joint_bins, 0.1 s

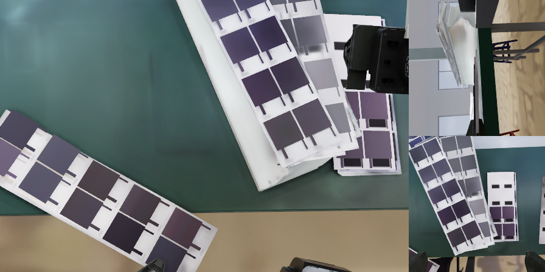R joints -13 76 99 -85 -6 -11, 270 -357 311, 46 -1 -89, -3 -100 0, 92. L joints -104 144 49 88 -70 84, 57 -120 11, 83 -55 -4, -2 4 -100, 2. Camera -11 -6 1021, 25 -18 -95, -4 -98 17

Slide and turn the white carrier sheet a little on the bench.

128 128 128 128 128 128 255 128 128 128 127 128 127 0
